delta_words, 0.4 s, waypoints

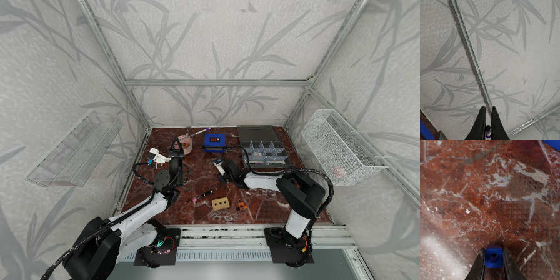R 56 781 365, -41 77 49, 77 0 64, 18. L -156 462 380, -7 -35 93, 28 -91 -32, 5. Camera 798, -1 77 63, 100 1 0

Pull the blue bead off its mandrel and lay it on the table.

R right 0 tipaway 0 open 12 L right 0 close 5
